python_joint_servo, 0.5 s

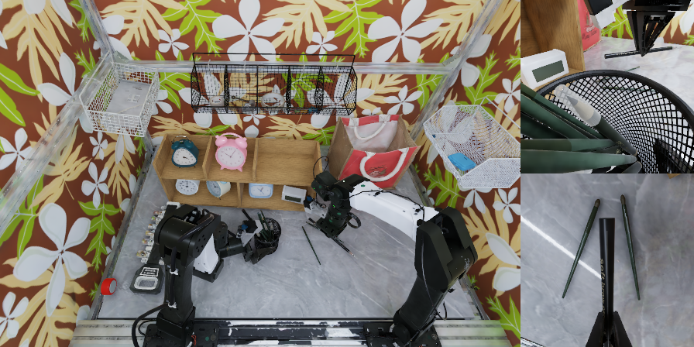R joints 31 103 78 -64 0 -12, 283 -137 76, -1 0 -100, 68 -73 0, 7. L joints -20 117 20 81 48 12, 282 66 47, 34 -92 -19, -94 -35 1, 83. Camera -124 97 872, 64 -1 -77, 0 -100 1
right.servo_j([0.534, 1.799, 1.356, -1.121, 0.007, -0.209])
right.gripper.move(0.007)
left.servo_j([-0.357, 2.049, 0.347, 1.414, 0.832, 0.212])
left.gripper.move(0.083)

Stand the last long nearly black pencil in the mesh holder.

right.servo_j([0.573, 1.670, 1.314, -1.039, -0.020, -0.169])
right.gripper.move(0.000)
left.gripper.move(0.078)
